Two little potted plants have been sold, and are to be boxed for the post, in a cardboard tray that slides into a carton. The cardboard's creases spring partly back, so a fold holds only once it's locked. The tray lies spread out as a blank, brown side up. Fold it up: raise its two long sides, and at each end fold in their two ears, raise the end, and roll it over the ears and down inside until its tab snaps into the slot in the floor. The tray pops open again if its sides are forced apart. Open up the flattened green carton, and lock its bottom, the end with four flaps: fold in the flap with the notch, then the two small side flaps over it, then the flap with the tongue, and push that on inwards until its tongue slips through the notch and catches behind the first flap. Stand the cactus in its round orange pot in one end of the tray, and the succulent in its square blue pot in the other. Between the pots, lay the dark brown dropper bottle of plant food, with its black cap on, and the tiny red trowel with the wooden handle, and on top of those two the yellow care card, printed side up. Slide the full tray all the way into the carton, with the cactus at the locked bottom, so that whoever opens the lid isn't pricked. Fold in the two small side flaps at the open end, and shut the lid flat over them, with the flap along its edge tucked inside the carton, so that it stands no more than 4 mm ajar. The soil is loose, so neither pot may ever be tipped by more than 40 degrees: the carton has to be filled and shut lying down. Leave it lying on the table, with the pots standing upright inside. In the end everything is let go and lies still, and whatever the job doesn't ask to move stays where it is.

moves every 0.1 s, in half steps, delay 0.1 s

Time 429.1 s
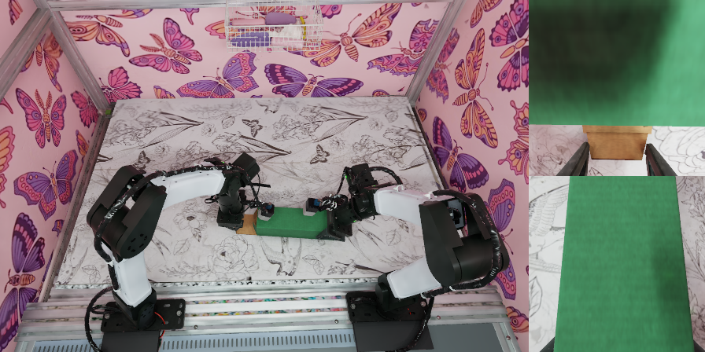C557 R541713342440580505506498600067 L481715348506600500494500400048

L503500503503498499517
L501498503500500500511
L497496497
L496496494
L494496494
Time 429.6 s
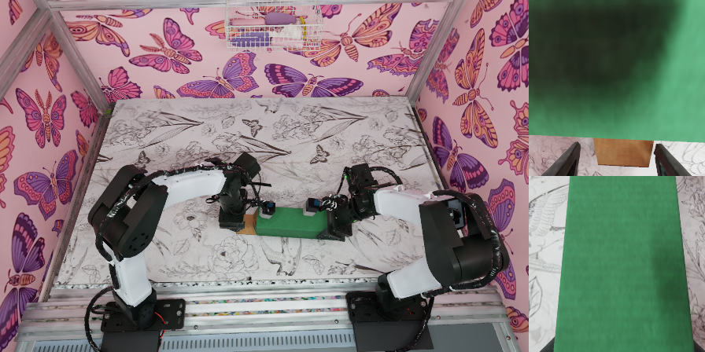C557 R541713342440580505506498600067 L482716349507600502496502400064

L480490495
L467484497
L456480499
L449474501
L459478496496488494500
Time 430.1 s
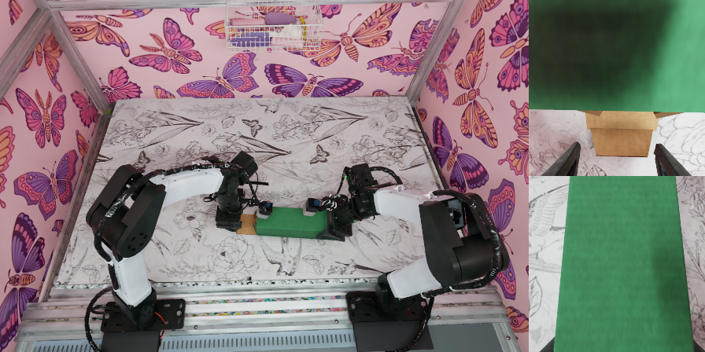C557 R541713342440580505506498600067 L479715349506600500495501400064

L472486490487474489500
L483494488479464486487
L488496485476456483487
L493498485474454482476
L495498485473452482483
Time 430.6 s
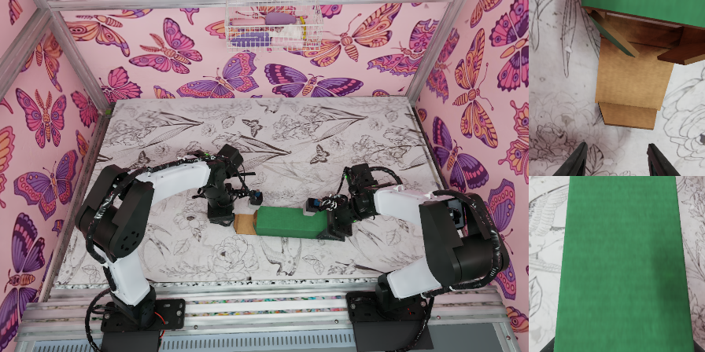C557 R541713342440580505506498600067 L475713350512599496509495401052

L497500484471450481475
L497502484471450481483
L497506484471450481480
L496508482469450480489
L497508484469450480500
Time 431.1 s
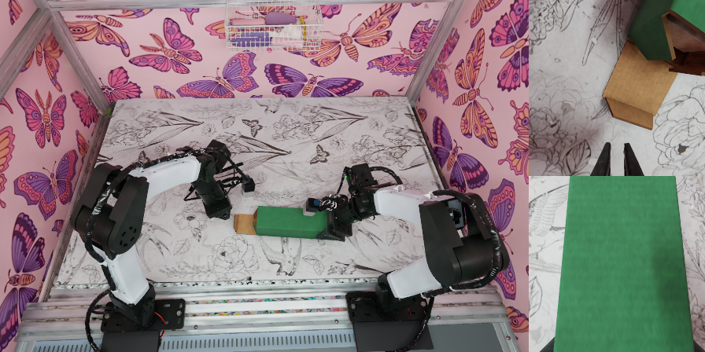C557 R541713342440580505506498600067 L474712349527596488538478410008

L500506487471450481500
L503506491473450480500
L503508491473450480500
L501506492473450480500
L503502497474450478500
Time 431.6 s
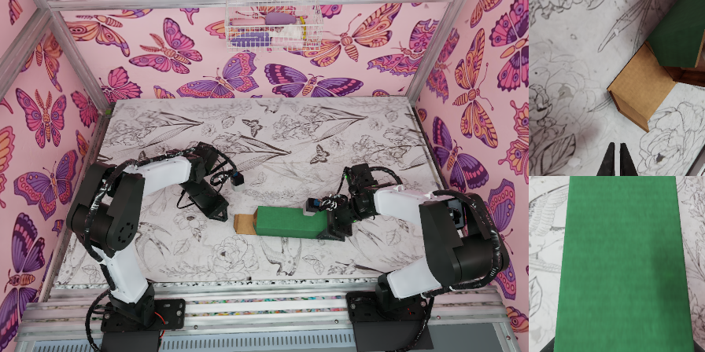C557 R541713342440580505506498600067 L473713348540590483560460430005

L503498499476450479500
L504498499476450477500
L504496499476450477500
L506492502478450477500
L504488506481450476500
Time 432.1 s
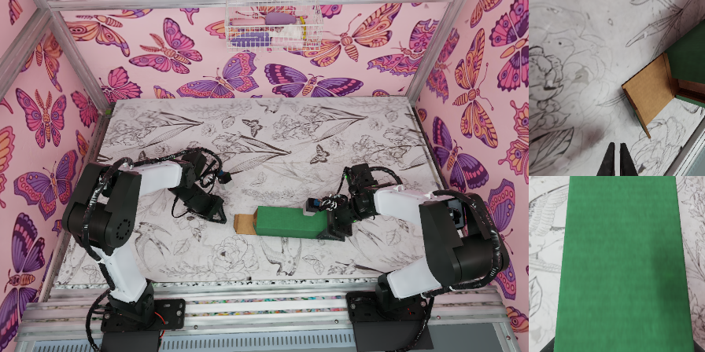C557 R541713342440580505506498600067 L473715347554582483572444459005

L506484508483450477500
L505482510483448477500
L505482510483448477500
L511488510488462481500
L516492510495478485500
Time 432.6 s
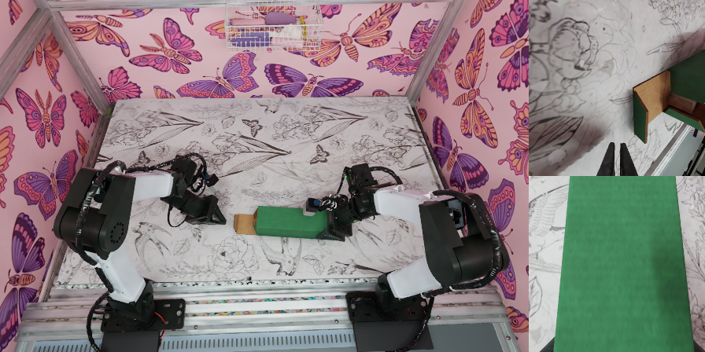C557 R541713342440580505506498600067 L473715346566574490574433490005

L522496510501488490500
L521502506503494492500
L515504499502496494500
L511502498
L515502495
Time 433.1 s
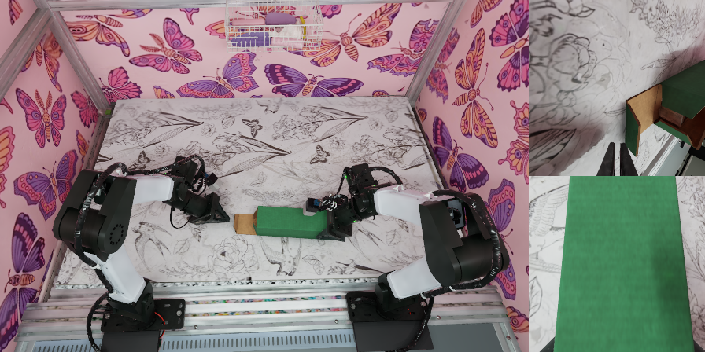C557 R541713342440580505506498600067 L475715349569572495572431496005

L524502492
L531502490
L532502492
L523494495499498496500
L516486497501498492500
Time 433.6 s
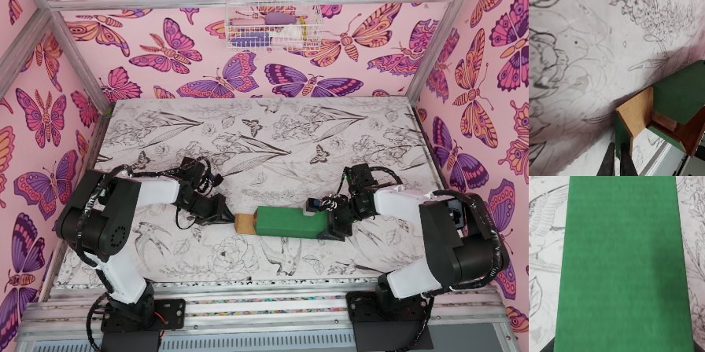C557 R541713342440580505506498600067 L480715348570571494571430497005

L514478496501500490500
L518470496503500486500
L525464496502502482500
L531456496504502478500
L536454496505504474505
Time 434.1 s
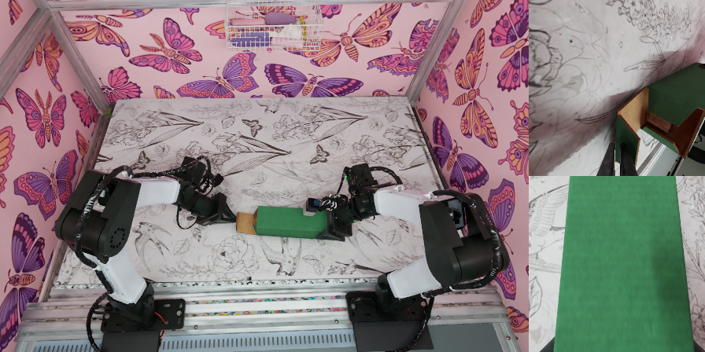C557 R541713342440580505506498600067 L481714348571570494571429500005

L538452494506504472505
L532462494506504477500
L523472495506504483500
L510482497505504487507
L499488497505502487507
